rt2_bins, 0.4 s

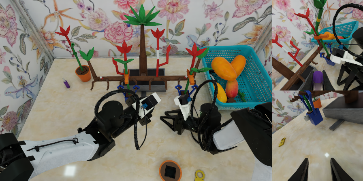R 347 -77 48, 43 86 -26, 76 -51 -42, 35. L 332 -28 207, 67 -74 -7, -69 -58 -43, 16. Camera -2 -1 710, 59 7 -80, 4 -100 -5

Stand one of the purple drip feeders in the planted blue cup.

0 128 126 128 126 128 127 159 142 161 112 114 166 192 255
